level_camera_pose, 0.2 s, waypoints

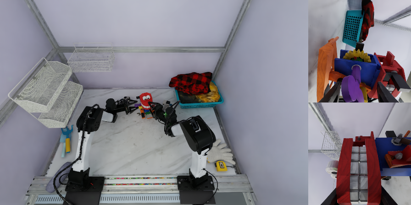R -24 716 535, -70 4 71, 3 100 -3, 53. L -127 791 600, 97 -3 24, -8 -97 21, 55. Camera 883, 0 79 62, 100 -1 0
R494679384430504571503600497053 L468698400597497524492403521055

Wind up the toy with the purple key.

R494676384430499571500600502012 L468698400597497524492403521012
